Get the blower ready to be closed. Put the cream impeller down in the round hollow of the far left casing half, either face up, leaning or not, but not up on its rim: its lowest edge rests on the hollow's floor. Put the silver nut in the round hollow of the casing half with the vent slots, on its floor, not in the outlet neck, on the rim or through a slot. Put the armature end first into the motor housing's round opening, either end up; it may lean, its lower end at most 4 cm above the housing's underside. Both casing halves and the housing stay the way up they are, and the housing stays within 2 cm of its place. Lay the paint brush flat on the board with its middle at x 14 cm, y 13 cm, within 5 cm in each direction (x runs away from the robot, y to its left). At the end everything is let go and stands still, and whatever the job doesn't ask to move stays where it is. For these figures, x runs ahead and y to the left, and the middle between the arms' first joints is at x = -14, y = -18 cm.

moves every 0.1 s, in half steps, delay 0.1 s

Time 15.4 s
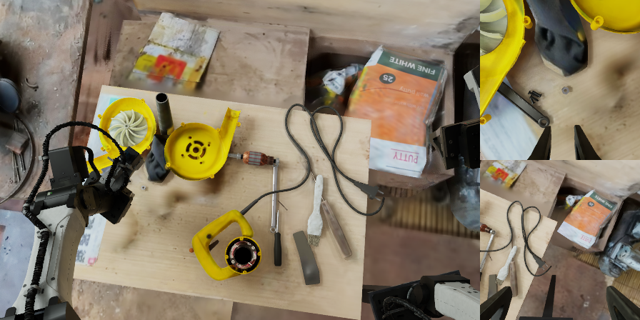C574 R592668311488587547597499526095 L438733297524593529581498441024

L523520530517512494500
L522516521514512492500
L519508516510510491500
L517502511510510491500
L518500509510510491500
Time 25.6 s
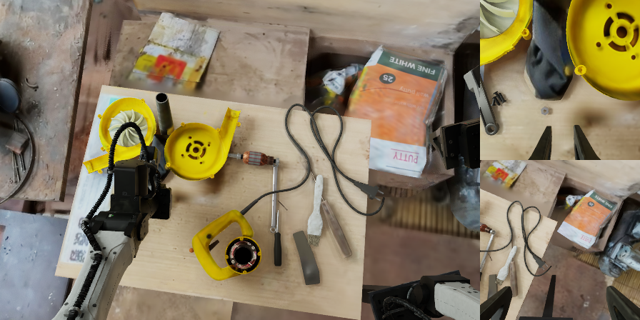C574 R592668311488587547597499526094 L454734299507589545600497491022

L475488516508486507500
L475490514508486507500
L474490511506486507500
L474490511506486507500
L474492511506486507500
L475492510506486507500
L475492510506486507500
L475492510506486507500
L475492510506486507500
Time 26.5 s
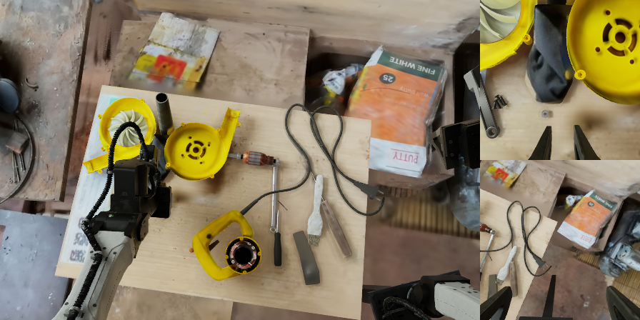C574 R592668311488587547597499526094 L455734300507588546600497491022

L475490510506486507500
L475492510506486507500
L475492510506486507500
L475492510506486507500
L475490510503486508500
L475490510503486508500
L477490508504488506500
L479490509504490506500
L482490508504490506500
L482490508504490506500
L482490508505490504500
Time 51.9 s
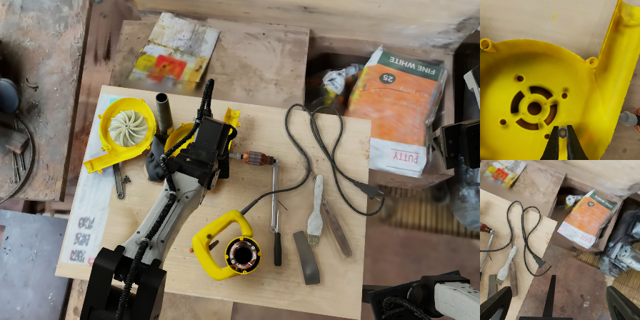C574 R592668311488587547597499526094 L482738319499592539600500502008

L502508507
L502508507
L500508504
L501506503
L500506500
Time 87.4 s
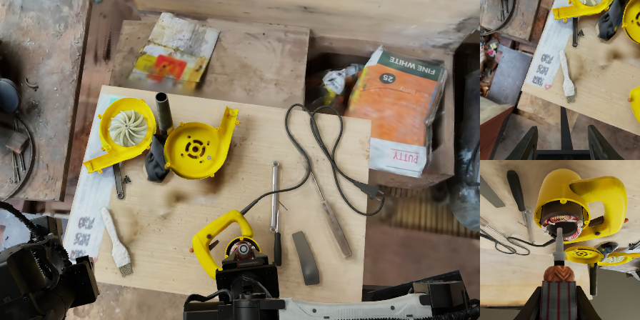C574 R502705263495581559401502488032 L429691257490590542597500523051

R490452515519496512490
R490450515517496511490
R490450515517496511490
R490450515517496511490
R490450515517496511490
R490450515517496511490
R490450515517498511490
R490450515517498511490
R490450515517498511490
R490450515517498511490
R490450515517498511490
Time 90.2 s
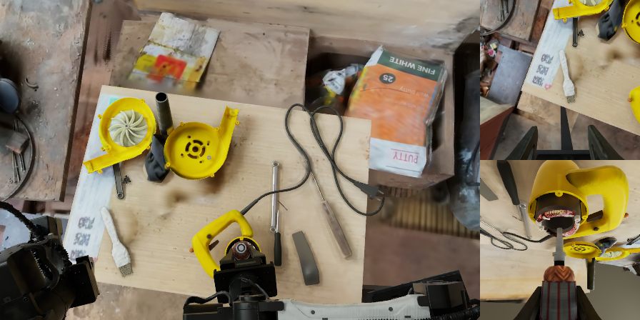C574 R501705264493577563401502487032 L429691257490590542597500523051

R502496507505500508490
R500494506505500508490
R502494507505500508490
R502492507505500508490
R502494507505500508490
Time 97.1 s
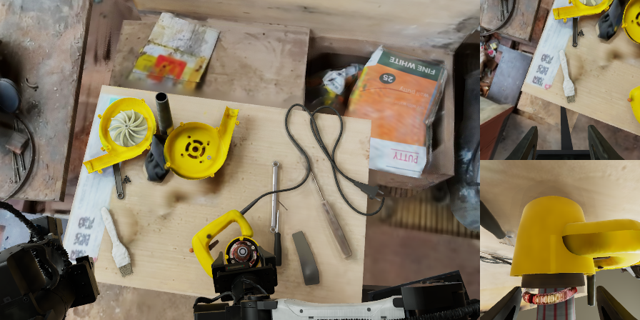C574 R501723265489575566401498485075 L429691257490590542597500523051

R507430481
R508402473
R517380468
R525370463
R551382473497504501500
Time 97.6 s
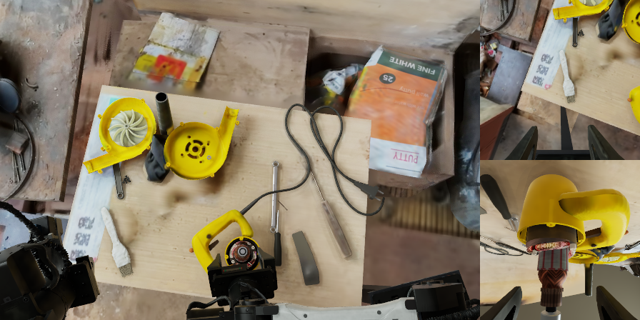C574 R500709262490575565401500485075 L429691257490590542597500523051

R571396489497508501500
R605422513493512502500
R622440528492514503500
R643458540490518505500
R653470553488520504500
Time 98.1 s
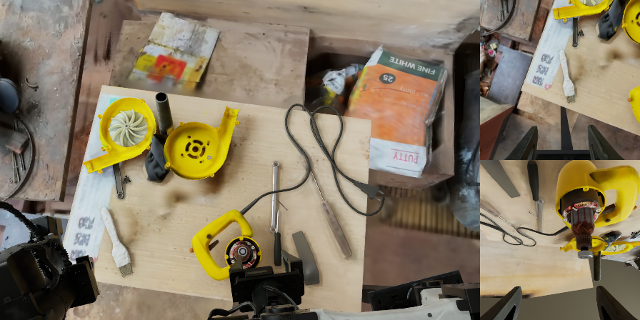C574 R516697264494577563401500490075 L429691257490590542597500523051

R639480550488518504500
R626484540488514504500
R601488528491508501500
R584492522491506501500
R563494514494502500500
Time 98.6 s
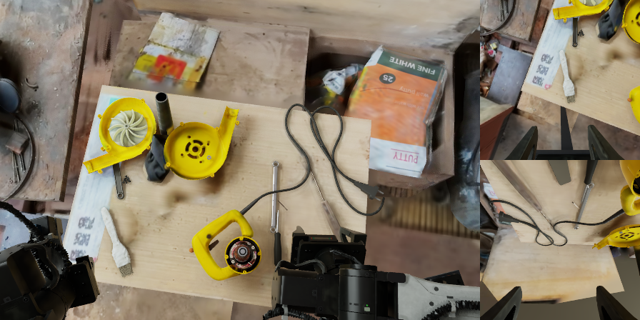C574 R539694274500581559400498503075 L429691257490590542597500523051

R550494509
R533494502
R522496498
R516496498
R514498497
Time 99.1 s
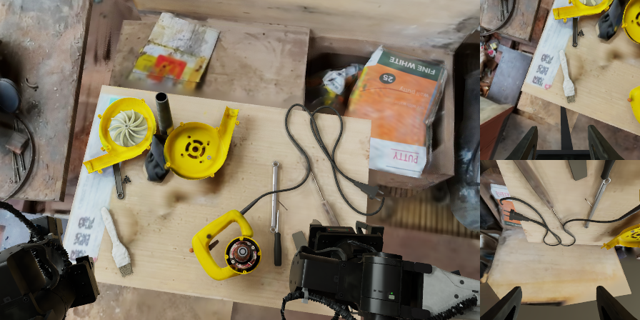C574 R544693275501582558400499503075 L429691257490590542597500523051

R514496497
R514496497
R512496496
R512496496
R512494496
R512494496
R512496496
R512494496
R512494496
R512494496
R512494496
R512494496
R512496496
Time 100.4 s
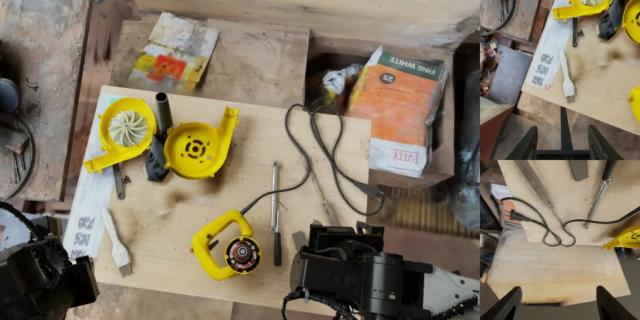C574 R544693275500582558400499503075 L429691257490590542597500523051

R510498497
R504500500
hold
hold
hold
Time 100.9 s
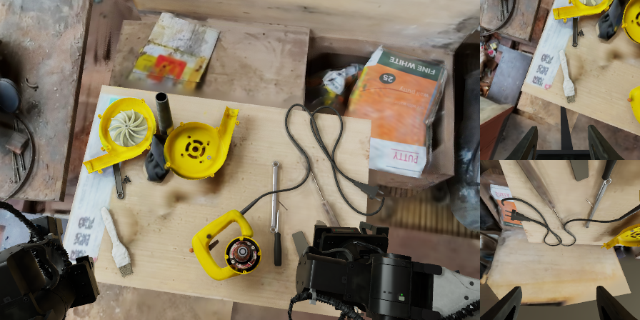C574 R545693275500582557400498502075 L429691257490590542597500523051

hold
hold
hold
hold
hold
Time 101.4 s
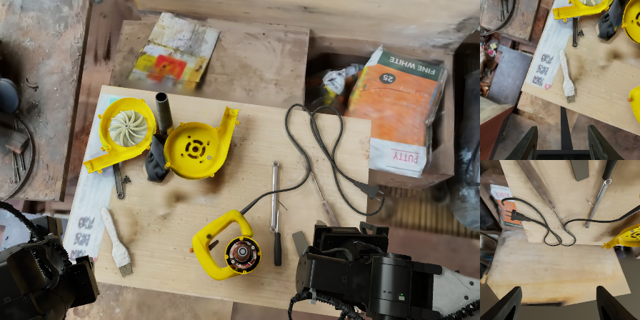C574 R545693275500582557400498502075 L429691257490590542597500523051

hold
hold
hold
hold
hold
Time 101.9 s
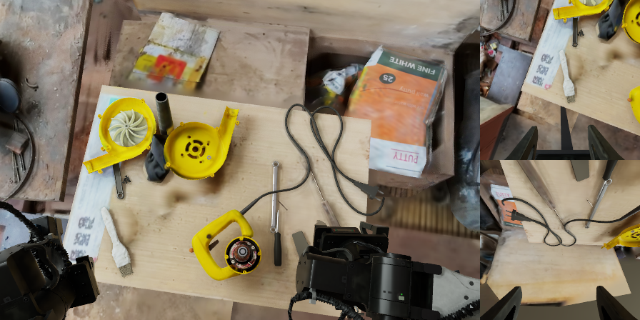C574 R546693275500582557400498502075 L429691257490590542597500523051

done
